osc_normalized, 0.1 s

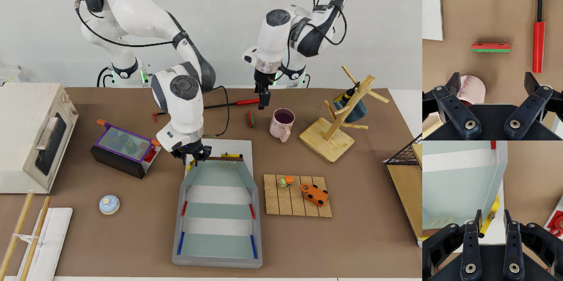R 597 -65 106, 1 0 -100, -14 -99 0, 36. L 328 192 120, 1 0 -100, -100 -6 -1, 87. Camera 1060 -9 886, -58 1 -82, 1 100 1

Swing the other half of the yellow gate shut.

[0.002, 0.001, -0.001, 0.000, 0.000, 0.000, 0.19, 0.000, 0.000, 0.000, 0.000, 0.000, 0.000, -1.00]
